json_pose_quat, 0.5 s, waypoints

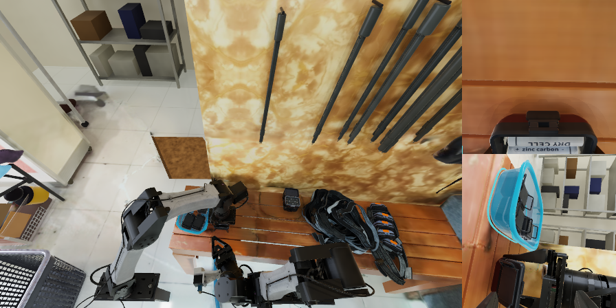R 122 -5 97, 84 49 -24, 21 12 97, 62. L 231 -20 26, -1 2 -100, -6 -100 -2, 61. Camera -77 -63 846, 64 1 -77, 1 -100 0
{"right": {"position": [0.122, -0.005, 0.097], "rotation": [0.305, 0.393, 0.684, 0.534], "gripper": 0.062}, "left": {"position": [0.231, -0.020, 0.026], "rotation": [0.011, -0.999, 0.030, 0.008], "gripper": 0.061}}

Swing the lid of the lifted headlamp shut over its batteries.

{"left": {"position": [0.236, 0.019, 0.115], "rotation": [-0.041, -0.969, -0.222, 0.100], "gripper": 0.051}}
